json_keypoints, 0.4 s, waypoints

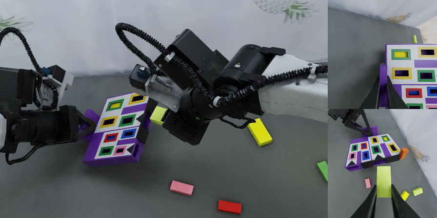R 258 -18 155, 38 30 -88, 84 -51 19, 28. L 320 152 57, 39 -65 -66, -29 -76 58, 12. Camera -183 35 808, 58 -4 -81, -7 -100 0
{"right": {"points": [212.1, -53.7, 260.0, 237.6, -5.9, 150.3, 277.8, -30.1, 159.5]}, "left": {"points": [273.3, 230.0, 136.3, 315.1, 140.2, 66.7, 324.3, 164.6, 48.2]}}

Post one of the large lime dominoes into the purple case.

{"right": {"points": [210.2, -45.4, 267.6, 251.6, -8.7, 160.7, 267.9, -19.3, 165.2]}, "left": {"points": [273.3, 230.1, 136.2, 316.8, 144.8, 63.1, 322.5, 160.1, 51.4]}}
